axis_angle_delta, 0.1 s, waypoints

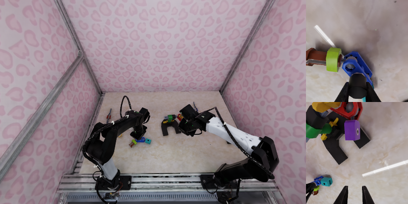R 262 -110 141, 28 22 -93, -49 -80 -34, 20. L 260 163 55, -1 0 -100, 83 -55 -1, 24. Camera -133 67 872, 66 0 -75, -1 -100 -1

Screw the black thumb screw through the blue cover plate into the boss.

right position: 0.0 0.0 0.0; rotation: 0.66 0.28 -0.70 0.4; gripper: 1.9
left position: -0.4 0.2 -1.3; rotation: 0.02 0.06 -1.00 19.7; gripper: 0.0
